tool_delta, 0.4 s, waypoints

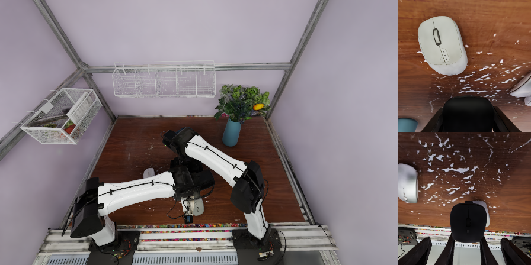R -57 639 275, -4 99 -10, 100 5 7, 83. L -52 687 215, -3 97 24, -100 -1 -7, 55. Camera 798, 0 78 63, 100 0 0

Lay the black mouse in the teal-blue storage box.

R501504547493494502501 L500500500500500500481
